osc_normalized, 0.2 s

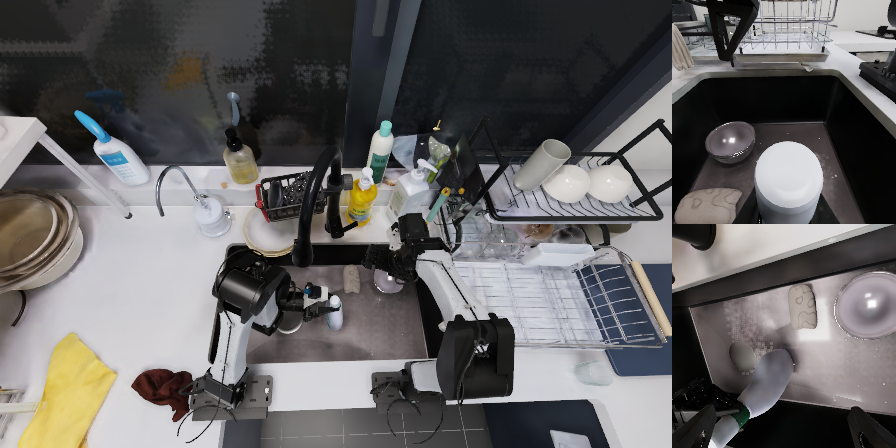R 306 -164 286, 21 34 -92, -18 -91 -37, 94. L 220 -38 213, -2 -98 -18, -100 2 -1, 32. Camera -3 4 1079, 50 -5 -87, -3 -100 4

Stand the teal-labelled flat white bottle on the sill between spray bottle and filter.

[0.000, 0.000, 0.000, 0.000, 0.000, 0.000, -1.00, 0.006, -0.005, 0.158, -0.033, -0.053, -0.011, 1.00]
